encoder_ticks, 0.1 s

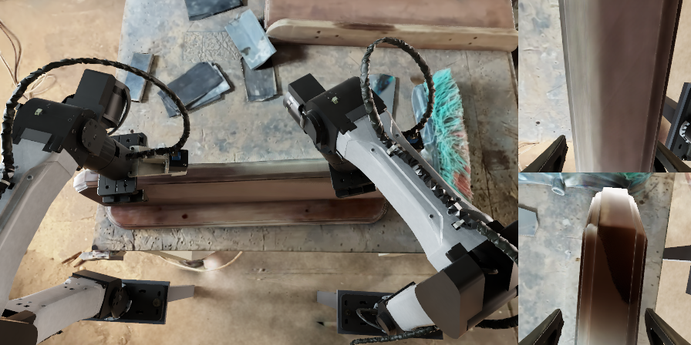R joints 34 100 88 -90 20 116, 256 -179 156, 3 -40 -92, -99 -16 4, 75. L joints -11 79 69 -78 10 74, 222 209 151, 0 -17 -99, -100 -10 2, 74. Camera 52 -12 808, 28 1 -96, 5 -100 0
2434,3187,3047,1024,2280,3368,75,1927,2950,2838,1159,2159,2885,74

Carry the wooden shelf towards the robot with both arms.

2434,3187,3050,1022,2281,3362,33,1923,2950,2838,1158,2153,2881,32
